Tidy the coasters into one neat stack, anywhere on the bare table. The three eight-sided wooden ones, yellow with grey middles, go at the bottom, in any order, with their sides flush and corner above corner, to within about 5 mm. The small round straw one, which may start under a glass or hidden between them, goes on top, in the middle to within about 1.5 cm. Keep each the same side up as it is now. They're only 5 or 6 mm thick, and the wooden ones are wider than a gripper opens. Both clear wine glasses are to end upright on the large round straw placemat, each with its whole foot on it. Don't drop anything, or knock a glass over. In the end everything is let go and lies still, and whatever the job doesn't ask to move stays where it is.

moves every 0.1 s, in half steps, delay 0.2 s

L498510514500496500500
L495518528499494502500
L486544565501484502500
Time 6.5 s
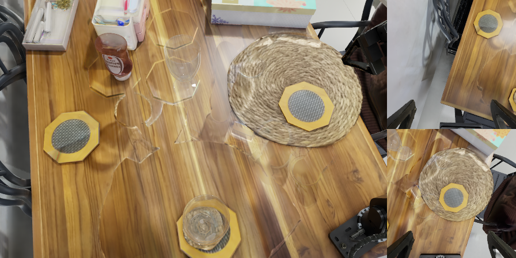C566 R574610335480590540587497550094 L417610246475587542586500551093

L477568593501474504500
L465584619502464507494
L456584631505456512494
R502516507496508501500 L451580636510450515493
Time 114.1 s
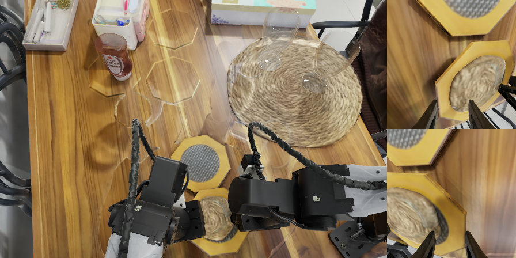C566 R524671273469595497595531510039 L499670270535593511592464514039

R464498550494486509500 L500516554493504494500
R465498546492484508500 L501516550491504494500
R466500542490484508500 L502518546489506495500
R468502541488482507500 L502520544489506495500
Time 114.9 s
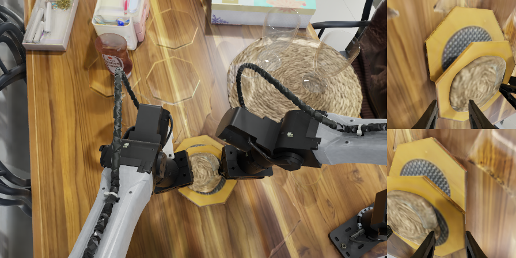C566 R518670298468595502594532510040 L493669295534593515592464515039

R484512512481480503500 L505528518483506493500
R489514493479480502500 L511530499481506493500
R493516479477482500500 L513532489481506493500
R497518464477484500500 L516534478481508493500
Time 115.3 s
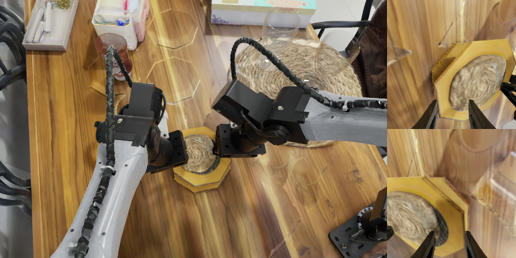C566 R515669309466594504594533512040 L490668305534593517592464515039

R499520456476484498500 L520534472481508493500
R502522453476486498500 L521534470481508493500
R502522453476486498500 L521534470484506491500
R502522453476488498500 L522532473484506491500
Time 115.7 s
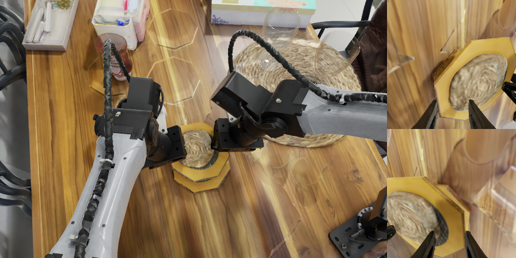C566 R514669311465594504593534514040 L490668306533593516592464516039

R502522455476488498500 L520532472484506491500
R501520457478488498500 L519530474486506492500
R500512463481490501500 L518520480489506493500
R498504470484492504500 L514510487493504494500
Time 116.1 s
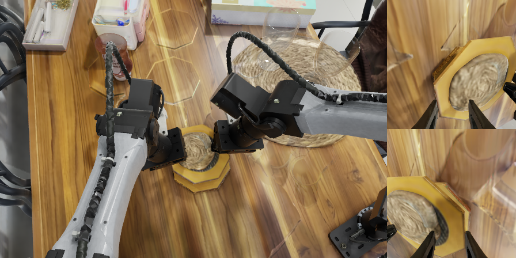C566 R515670310467594501593533514040 L490670305534593513592464516039

R496500478488494505500 L512502493
R495500482491496504500 L511500497
R494500484493498504500 L511498499
R494500486493498504500 L510498501
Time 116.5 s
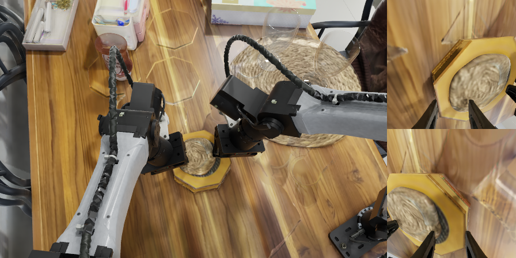C566 R515671308468595496593532515040 L491673303536593508592463517039

R493500488493498504500 L510496501
R493500488495498505500 L510496501
R493500488495498505500 L510498501
R493500488495498505500 L510498501
R493500488495498505500 L510496501
R493500488495498505500 L510498501
R493500488495498505500 L512496501
R493500488495498505500 L510498501
R493500488495498505500 L510498501
R496500491495498505500 L508496502
R500500492495496505500 L504496501503500497500
R500500492495496505500 L506496502
R500500492495496505500 L506498502
R500500492495498505500 L505496504
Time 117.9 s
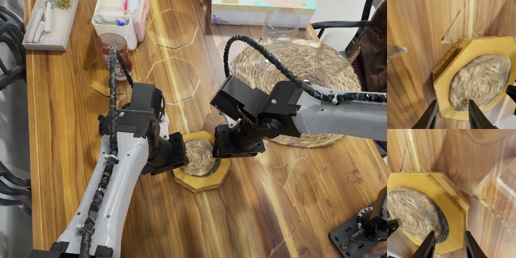C566 R515671307468595495593533516040 L491673302536593508592463517039

R500500492495500503500 L505494504
R502502492495500503500 L505496505
R502504494495500503500 L505498505
R502508492495500503500 L505502505
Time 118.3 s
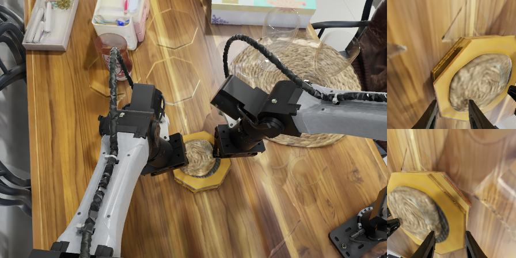C566 R515671307467594494593533516040 L491673302536593507592463517039

R502512492495500503500 L505506505
R502516492 L503508505
R502518494 L500508506
R501518496 L500506508
R499516498 L500504508
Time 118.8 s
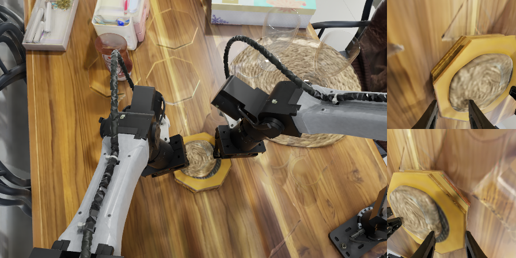C566 R516672307467594493593533516040 L491674301537593507591463517039

R499514498 L500502508
R499514498 L500502508
R499512498 L500500508
R499512498 L500500508
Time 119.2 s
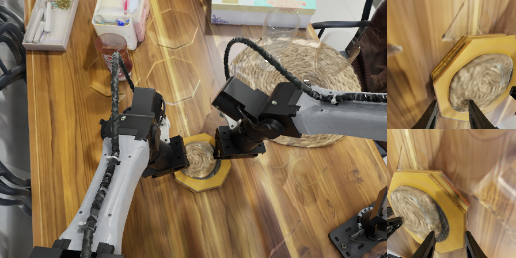C566 R516673307467594493593533516040 L491675301537593507591462517039

R499512498 L500500508
R499512496 L500500508
R499512496 L500500508
R499512496 L500500508
R499512496 L500498508
R499512496 L500498508
R499512498 L500498508
R499512496 L500500508
R499512496 L500498508
R499514496 L500500508
R499516496 L500498508
R499518498 L500498508
R499518498 L500498508
R499518498 L500498508
R499514498 L500498508
